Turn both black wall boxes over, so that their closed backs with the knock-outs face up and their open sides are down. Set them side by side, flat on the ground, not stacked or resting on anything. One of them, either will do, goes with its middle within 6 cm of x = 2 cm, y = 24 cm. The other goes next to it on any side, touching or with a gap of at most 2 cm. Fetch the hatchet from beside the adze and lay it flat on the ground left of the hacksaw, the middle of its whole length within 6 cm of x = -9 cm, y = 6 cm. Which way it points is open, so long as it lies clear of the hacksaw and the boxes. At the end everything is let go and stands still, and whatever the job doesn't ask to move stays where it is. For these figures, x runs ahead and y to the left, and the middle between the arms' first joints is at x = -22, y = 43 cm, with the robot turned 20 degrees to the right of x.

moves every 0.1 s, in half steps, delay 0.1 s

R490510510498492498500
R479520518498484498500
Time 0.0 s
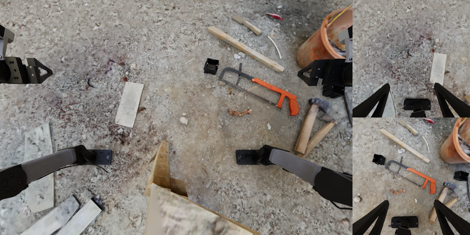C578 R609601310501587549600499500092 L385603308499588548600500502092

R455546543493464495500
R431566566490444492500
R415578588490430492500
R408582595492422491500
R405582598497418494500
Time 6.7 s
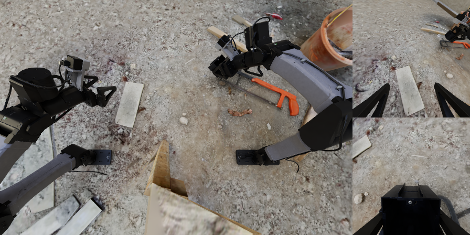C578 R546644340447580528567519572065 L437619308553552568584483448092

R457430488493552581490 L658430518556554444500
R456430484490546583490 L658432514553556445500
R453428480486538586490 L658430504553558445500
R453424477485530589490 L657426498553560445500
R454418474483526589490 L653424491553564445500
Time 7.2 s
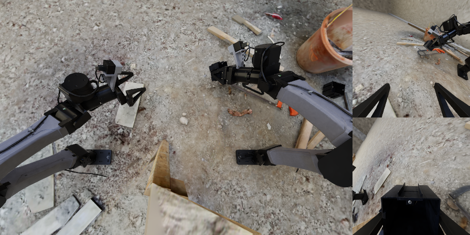C578 R542638331430558542572555543065 L467623312581524553558479422092

R456416472481518589490 L652424485552566443500
R455412468479510590490 L653414483554568443500
R457410468476504588490 L645400480554566441500
R458410463474500588490 L628400475551562445500
R455404458474492587490 L590412470542548455500
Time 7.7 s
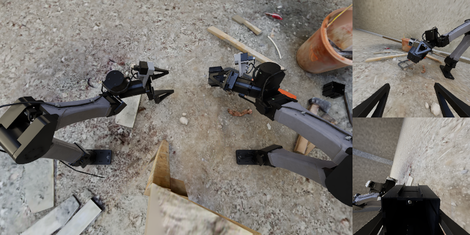C578 R535631321416529545541589518065 L497625315598497522521484404092

R452402454472486585490 L559430468532538465500
R439394457478484576490 L529444470522526475500
R427398461482486567490 L514456477515516483500
R435422478488490545490 L509466482510510488500
R451446501494500530490 L508474486508508490500
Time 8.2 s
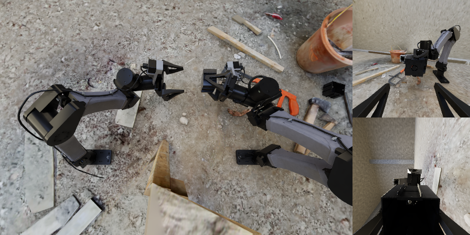C578 R523618310406499535499600499065 L506619312598481504503495400092

R478462523501506518490 L508478488507508493500
R487468529507508513490 L508480490507506493500
R493470528510508510490 L509484492505506495500
R495470525510508508490 L505492495
R494472523512506508490 L504498499
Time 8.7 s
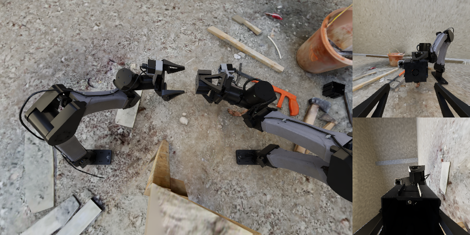C578 R519616308406495534492599493065 L507615311597477500499499400092

R494472523512506508490
R496476519511504506490
R498484511507502505490
R501490504505502503490
R500496502
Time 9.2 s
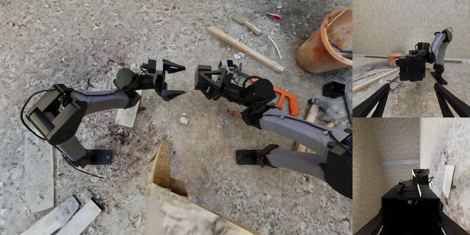C578 R518613311407491536489599497065 L507615310597477499498499400092

hold
R500504500
R500504500
hold
hold
R500504500
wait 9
L515496501
L529492501
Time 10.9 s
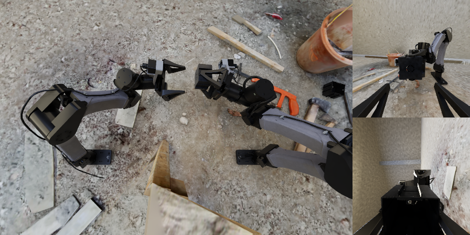C578 R518612311407490536488599498065 L507615310597477499498499400092

L557482501
L576480502
L572484504
L559492509496492503500
L533504514497490505500
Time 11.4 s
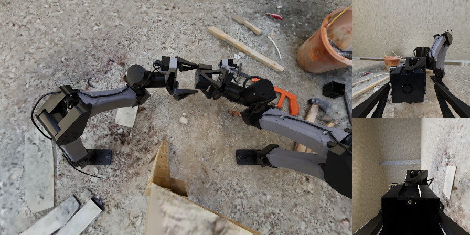C578 R518612311407490536488599498065 L519609309597475495495500400092

L515510515499490504500
L505512513498492502500
L502508510500494502500
L502506508
L502504508
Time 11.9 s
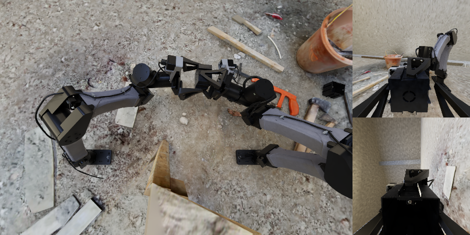C578 R518613311407490536489599498065 L522610310597477498497497400092

L501500506
hold
hold
hold
L500498500502500500460
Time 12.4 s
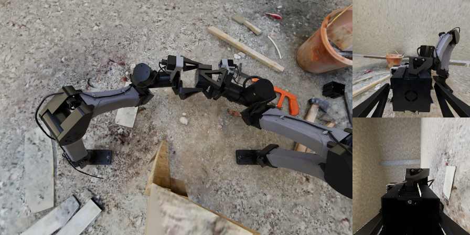C578 R518613311407490536489599498065 L522611311597478500499498400092

L500500500500500500460
L500500500500500500464
L500500498500502500474
L500500498500502500474
L500500498500502500474
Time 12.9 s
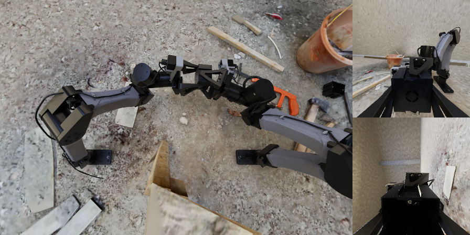C578 R518613311407490536489599498065 L522610311597477500500498400064

R500500500500500500528
R500500500502500500528
R500500500502500500523
L500498498
L499494496
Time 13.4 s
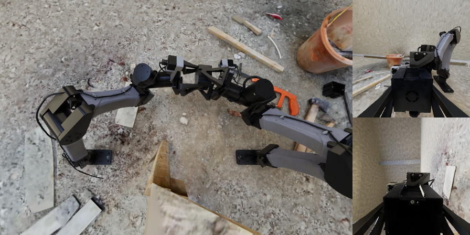C578 R518613311407490536489599498092 L522611311598478500499498400064

L497496496
R518502497 L481502498
R535504493 L465506499
R580512491 L442532503492492512490
R619516485502500498500 L423556503482486524490
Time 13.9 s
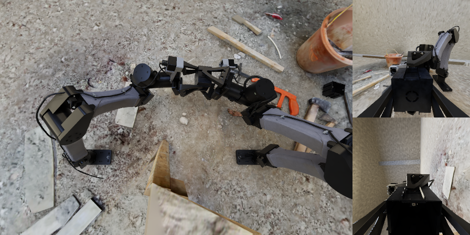C578 R521614312408491537489599498092 L521614310598480499498497400064

R644514495505504495500 L430550505477476537490
R648498506515506495500 L445546511475472548490
R638516516515508485500 L470542512476468556490
R629536526515512475500 L476554513475468562490
R623540527518518466500 L482574510475468570490
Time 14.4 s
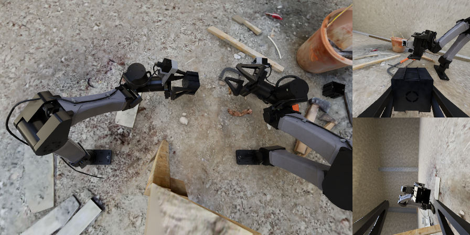C578 R552617320414494550495600503092 L512625312599506512513482402064

R620542532517522462500 L489576506478472574490
R625538533518526458500 L487568505482476577490
R626532533518528454500 L482560503487480578490
R629538526515528450500 L478570502487484582490
R632542519510528447500 L476596501485488589490
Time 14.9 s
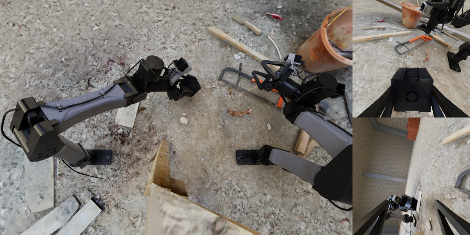C578 R581623330428506569521597513092 L514634314586547523535480408064

R634546511506526446500 L471622495482492595490
R636552506500526447500 L464630491480494598490
R636556500494526446500 L461626487484498595490
R640558495490528447500 L460620485485502591490
R642556487487528443500 L460614483489504569490
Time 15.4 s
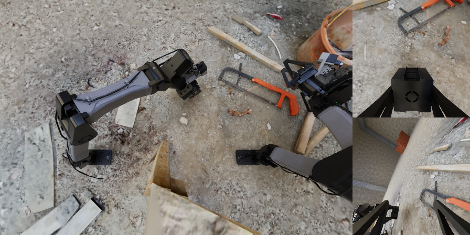C578 R611628334450523584556582511092 L517649317554582520545493411064

R645554480485528444500 L455612480491502551490
R643554470479524443500 L451590479493502536490
R644552464475522444500 L466566490496500521490
R642550456469520445500 L474558491499502515490
R641550450465518446500 L478560490498502513490
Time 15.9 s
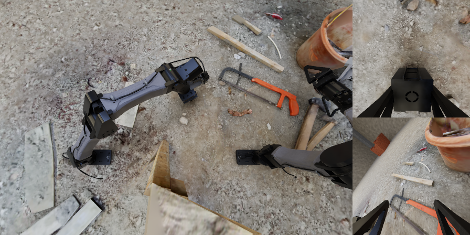C578 R643634331480542589582556492092 L515663316535592516545498411064

R637550441460516449500 L485552495500502510490
R636550435454514452500 L494538501
R635550429449510459500 L494536501
R634550425446506464500 L494536501
R634552423450504473500 L494536501
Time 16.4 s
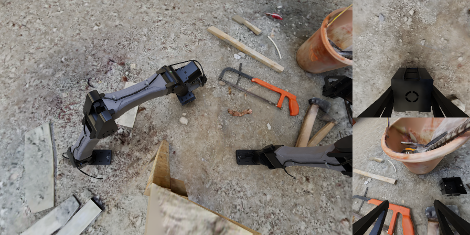C578 R674639322509562578594521473092 L513667315532594514545498411064

R632558422454502482500 L494536501
R609570444464500493500 L494536501
R588582469471498499500 L494536501
R541578492480496504500 L494536501
R513562506487496507500 L494534501
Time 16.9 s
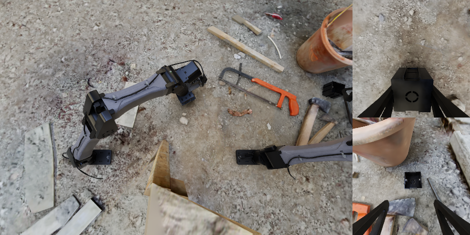C578 R701649313521575563595500468092 L513667315532594514545498411064

R495534505493498505500 L494534501
R496514503 L494534501
R495506505 L494534501
R495506505 L494534501
R495506505 L494534501
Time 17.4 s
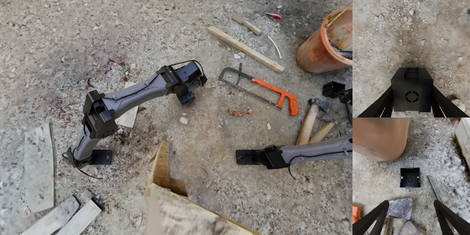C578 R703654313520578560595500468092 L513667315532594514545498411064

R495506505 L494534501
R495506505 L494534501
R494506503 L494534501
R494504499 L494534501
R496502499 L494534501
R496502499 L494534501
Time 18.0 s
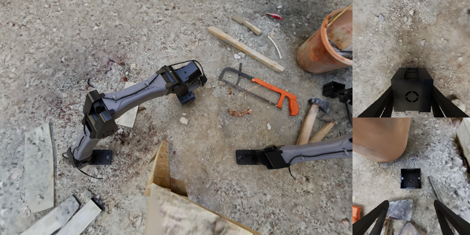C578 R702655314519578560595500469092 L513667315532594514545498410064

R496502499 L494534501
R496502499 L494534501
R496502499 L494534501
R498502498 L494534501
L494534501
L494534501
L494534501
L494534501
R500516508504500501500 L498518500500500502529
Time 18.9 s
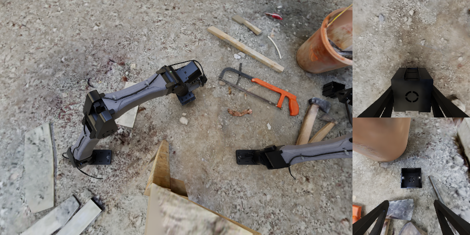C578 R702655314519578560595501469092 L513667315532593514545498410064

R501534518510500498500 L500500500500500500529
R508560541514498497500 L500500498500500500523
R514582562519498494500
R519574568517496495500 L491482496
R522552559515498493500 L484466493
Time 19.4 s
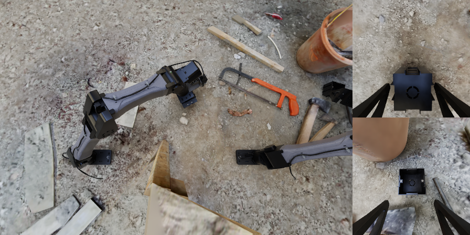C578 R703665318518577561595503469092 L513667315533593515545498410092

R526524548513500491500 L469426488501498494500
R530504541514500487500 L454386482501498485500
R533494536512500488500 L451366481505494460500
R530492531510500488500 L467350488510492435500
R525490524510500490500 L480360500514492416500
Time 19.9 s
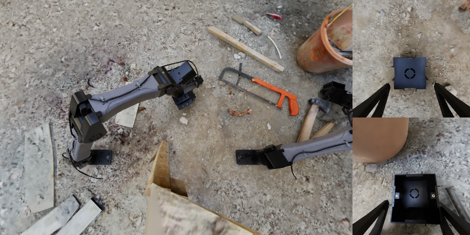C578 R704674325517576563595505469092 L506660310537592514545496411092

R518488519508500490500 L496370513516494405500
R515488515508500490500 L507378515518500401500
R515488513506498491500 L511374512521506398500
R514488511507498493500 L514360510525510395500
R512490512507498493500 L516346507529516395500
